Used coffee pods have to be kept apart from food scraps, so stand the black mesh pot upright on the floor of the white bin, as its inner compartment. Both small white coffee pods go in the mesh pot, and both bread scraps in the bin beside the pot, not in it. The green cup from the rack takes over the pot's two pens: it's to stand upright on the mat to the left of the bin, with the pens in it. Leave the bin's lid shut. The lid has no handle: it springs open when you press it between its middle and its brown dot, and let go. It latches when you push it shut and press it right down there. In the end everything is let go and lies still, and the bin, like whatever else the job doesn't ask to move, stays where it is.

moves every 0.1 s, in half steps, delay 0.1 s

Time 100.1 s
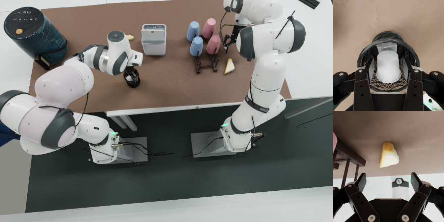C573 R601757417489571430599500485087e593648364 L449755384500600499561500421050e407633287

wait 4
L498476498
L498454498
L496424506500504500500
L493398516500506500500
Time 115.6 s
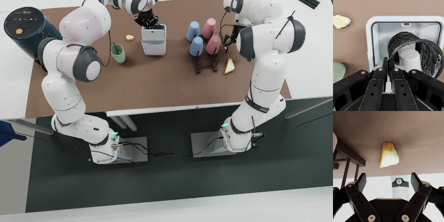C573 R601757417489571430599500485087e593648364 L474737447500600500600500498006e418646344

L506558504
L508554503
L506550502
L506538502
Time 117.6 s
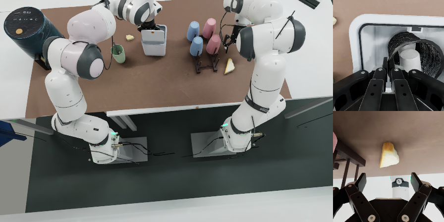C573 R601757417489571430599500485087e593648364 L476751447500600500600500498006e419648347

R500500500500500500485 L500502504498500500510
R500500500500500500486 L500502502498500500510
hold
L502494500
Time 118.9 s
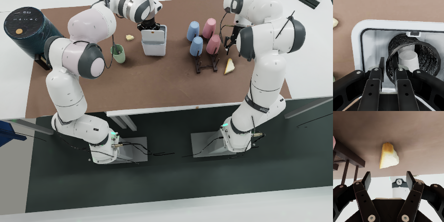C573 R601759416489571430599500484072e593648364 L475747449499600499600501498016e419649348

R498558494 L489412509501512492500
R498558496 L475440508501522482500
R498560498 L465470507502534474500
R498546500 L453496509504540470500
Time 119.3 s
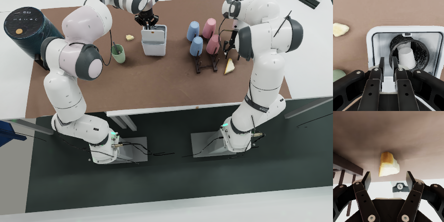C573 R601767414489571430599499484072e592649366 L473736452504600500599496489016e417647346

R500532502 L449512506506542468500
R500518504 L452518502511544467500
R500510506 L454518499513544467500
R499508508 L456514499516542467500
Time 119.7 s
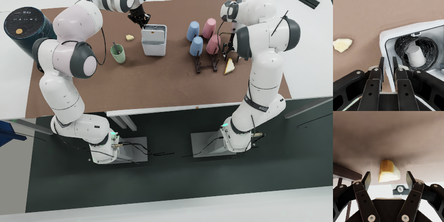C573 R601769413489571430599499484072e591650367 L465738455519598500593482467016e412646345

R502508506 L456512499518542467500
R502508506 L456510499520540469500
R502506504 L454512499522540470500
R502504504 L454512501524538470500
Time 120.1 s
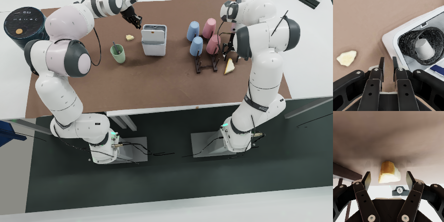C573 R601770414489571430599500485072e591650367 L458740457534594501579472446016e407645345

R502500504 L454514503526538470500
R502498504 L456516505528536472500
R500498504 L458518505530536472500
L459522507532534470500
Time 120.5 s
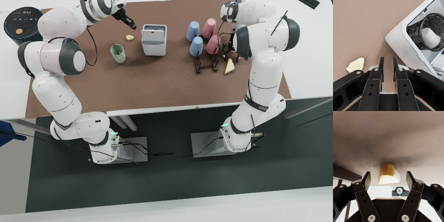C573 R601771414489571430599500485072e591651368 L451743458548588503562469428016e402645345

L461526511532534470500
L461532515534532470500
L463536517534532470500
L467538516534530470500
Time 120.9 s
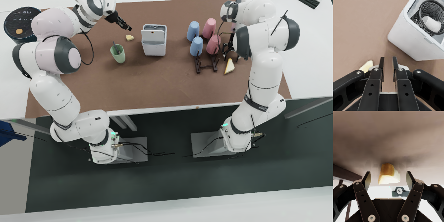C573 R601771414489571430599500485072e591651368 L444746459560579506542474413016e397646347

L469540514534530470500
L473536512534528472500
L475530512532524474500
L483522515526518478500
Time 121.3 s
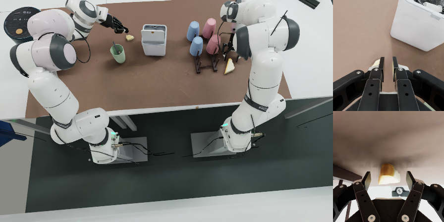C573 R601771414489571430599500485072e591651368 L439753460570571507525484405016e391650350

L487514515524514480500
L491508517521510482500
L491506517519508481500
L493504516517506483500
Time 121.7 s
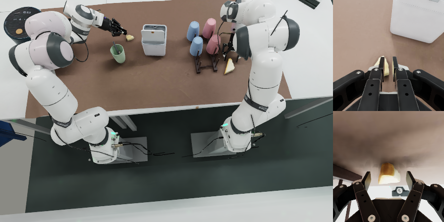C573 R601771414489571430599500485072e591651368 L437756461575565507517491402016e387653353

L491504515517506483500
L491504515517506485500
L491504515515504485500
L495500516513502487500
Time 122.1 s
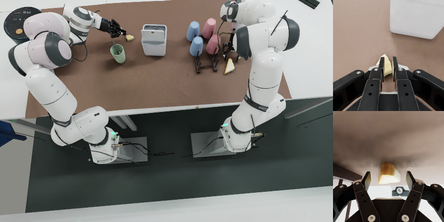C573 R601771414489571430599500485072e591651368 L435758461578562507512496401016e385654354

L499496514509500491500
L501494514507498490500
L501492512507498492500
L499492510507496492500
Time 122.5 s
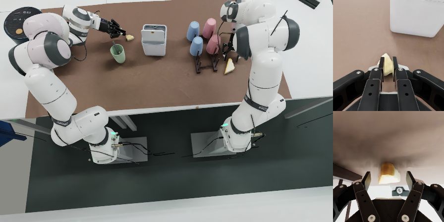C573 R601771414489571430599500485072e591651368 L435758462580560507511498401016e383656355

L497494508504496494500
L498500506
hold
hold
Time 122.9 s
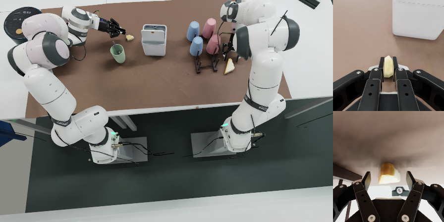C573 R601771414489571430599500485072e591651368 L435757463581557509512499401016e382656355

hold
hold
hold
hold
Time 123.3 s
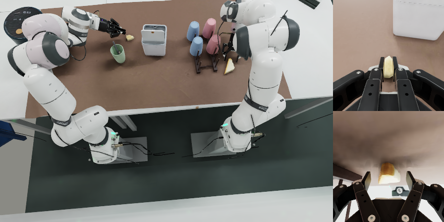C573 R601771414489571430599500485072e591651368 L435757463581557510512500401016e382656355

hold
hold
hold
R500500500500502498460
R500500500500502498460
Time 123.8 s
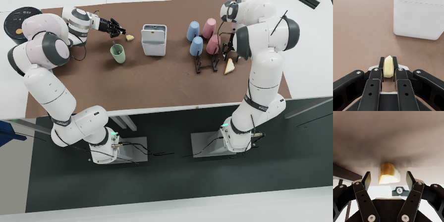C573 R601771414489571430599500485071e591651368 L435758463581557510512500401016e382656355

R500500500500502498460
R500500500500500500460
R500500500500500500463
R500500500500500500470
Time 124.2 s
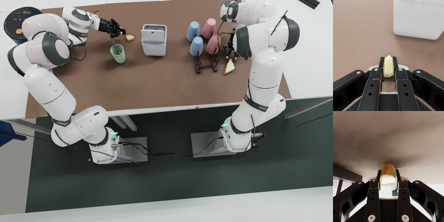C573 R601771414489571430599500485023e591651368 L435758463581557510512500401016e382656355

R500500500500500500476
R500500500500500500476
R500500500500500500476
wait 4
R500472500
R498446500500496502490
R494402504505490512490
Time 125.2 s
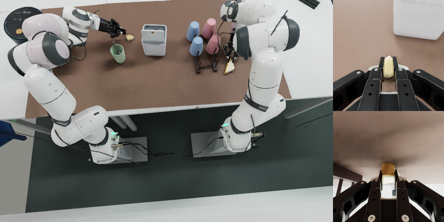C573 R601769414489570429599500485023e592650367 L435758463581558510512500401016e382656355

R492366505512486523490
R492342505520480534490
R494330502523476540490
R494332500527474544490
